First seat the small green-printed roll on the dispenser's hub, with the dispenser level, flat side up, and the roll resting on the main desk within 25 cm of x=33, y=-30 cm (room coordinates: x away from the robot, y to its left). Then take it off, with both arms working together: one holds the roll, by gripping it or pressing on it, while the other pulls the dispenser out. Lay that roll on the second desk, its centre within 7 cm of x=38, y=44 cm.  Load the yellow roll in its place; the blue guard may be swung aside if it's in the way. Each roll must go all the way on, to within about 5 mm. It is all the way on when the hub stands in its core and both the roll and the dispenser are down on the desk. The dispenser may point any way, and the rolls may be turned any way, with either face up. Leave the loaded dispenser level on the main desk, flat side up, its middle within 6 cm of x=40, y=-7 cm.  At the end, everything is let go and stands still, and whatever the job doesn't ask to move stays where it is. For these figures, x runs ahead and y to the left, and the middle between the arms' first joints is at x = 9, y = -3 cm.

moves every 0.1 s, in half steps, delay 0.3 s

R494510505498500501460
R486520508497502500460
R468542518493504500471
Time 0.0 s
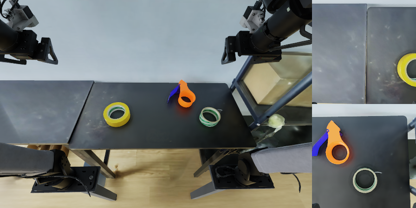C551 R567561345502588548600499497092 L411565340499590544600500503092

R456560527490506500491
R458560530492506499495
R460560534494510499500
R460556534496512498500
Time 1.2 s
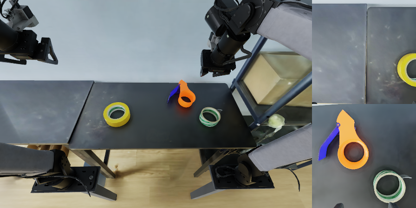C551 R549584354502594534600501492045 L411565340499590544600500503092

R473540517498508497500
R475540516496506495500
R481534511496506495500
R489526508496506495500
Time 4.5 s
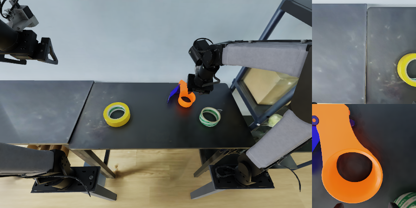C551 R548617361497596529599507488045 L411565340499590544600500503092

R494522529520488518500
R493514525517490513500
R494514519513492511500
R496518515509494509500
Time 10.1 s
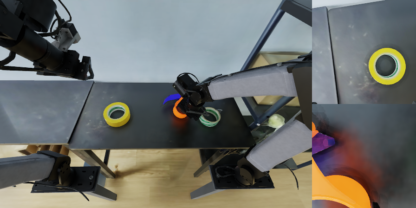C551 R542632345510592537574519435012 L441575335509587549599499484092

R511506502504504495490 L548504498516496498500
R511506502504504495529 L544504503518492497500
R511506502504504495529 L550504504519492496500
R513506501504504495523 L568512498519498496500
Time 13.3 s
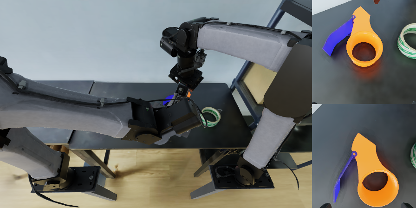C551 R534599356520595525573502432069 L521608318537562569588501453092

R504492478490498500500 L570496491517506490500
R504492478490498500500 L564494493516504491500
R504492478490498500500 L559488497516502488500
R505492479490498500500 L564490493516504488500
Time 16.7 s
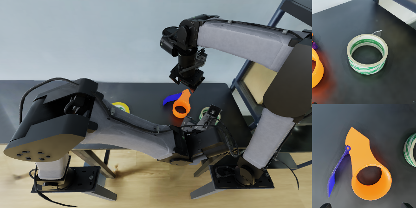C551 R535598353520596521573499432069 L548616313550549571582498443092

L504496502
L504496502
L504496502
L503496500
L503496500
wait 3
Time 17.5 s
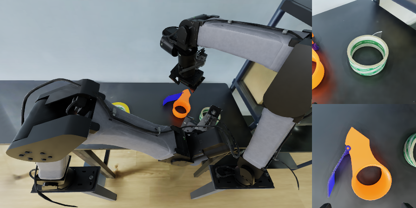C551 R535598353520596521573499432069 L548616314550548572583499444092

hold
R502504503498500504500
R505508506495498506500
R509524516486494515500
R513536525479492522500
R520550538473492532500
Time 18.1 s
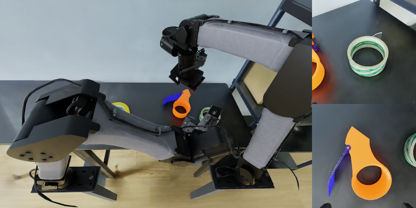C551 R534598353519596520574499433069 L548615314549548573583499444092

R515564541469488535500
R508576541464484539500
R500578542463482541500
R497572544464482543500
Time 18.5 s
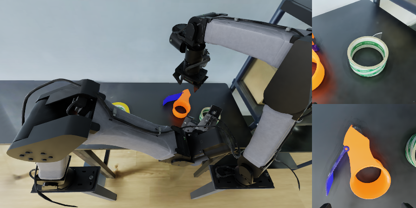C551 R539602357507599509576500435069 L548615314549548573583500444092

R497564544467482543500
R499566533471484538500
R501568519471488531500
R500552503478492521500
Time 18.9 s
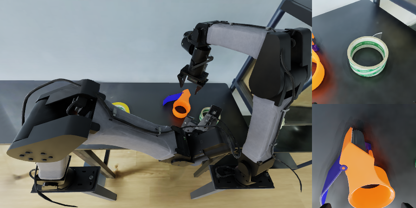C551 R541613365490599491580502440069 L548615314549548573583499444092

R497548500483494515500
R499544498490498510500
R500548500491500509500
R504552502492502506500
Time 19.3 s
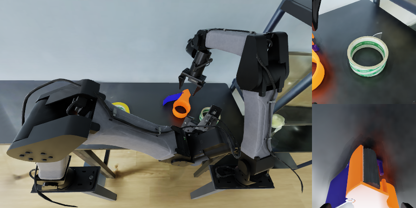C551 R542621368481596480583505444069 L548615314549548573583499444092

R504550502494504505500
R506550501492504503500
R506550501492504503500
R506552501492504503500
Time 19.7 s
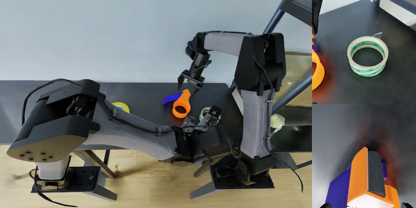C551 R541623368479596479584506446069 L548615314549548573583499444092

R507554500492504503500
R507550500492504503500
R507546500492504503500
R507542500494506505500
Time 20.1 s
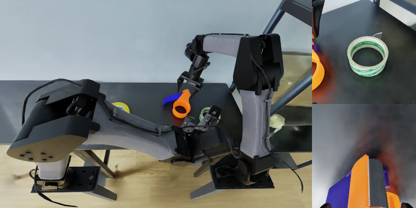C551 R541626369479595479584506446069 L548615314549548573583499444092

R508538497494506505500
R508534497492506503500
R508532497494504502500
R508530497494504502500
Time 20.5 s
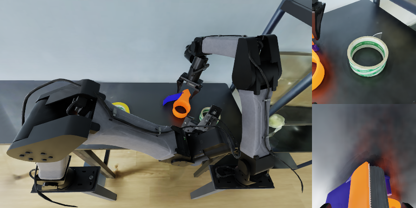C551 R541628369479595479584507446069 L548615314549548573583500444092

R508530497494504502500
R508530497494504502500
R508530497494504502500
R508530497494504502500
R508528497494504502500
R505520496494504502500
R500510500
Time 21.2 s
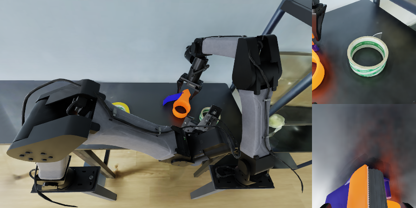C551 R541629369479595478583506445069 L548615314549548573583500444092

R497502500
hold
hold
hold
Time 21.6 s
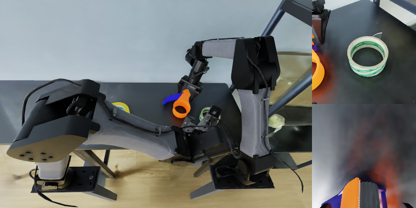C551 R542632368478595476583505444069 L548615314549548573583500444092

hold
R497502500500500500460
R497502500500500500460
R499502498500500500460
R499502498500500500460
R499496498500500500460
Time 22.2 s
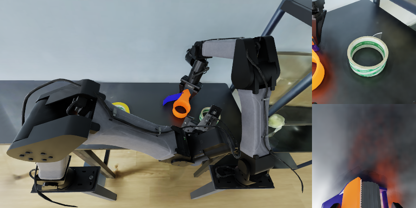C551 R542632369477595477583506444045 L548615314549548573583500444092

R500488497499500498460
R500460497
R502434499
R514408495
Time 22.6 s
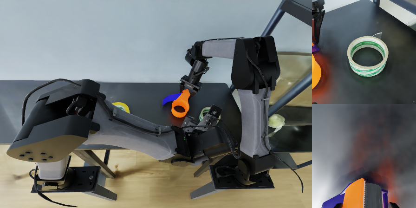C551 R541632369477594477583507444045 L548615314549548573583500444092

R526394488499502498490
R529412479
R553420471500502500490
R569420470506500501490
R574422469510500500490
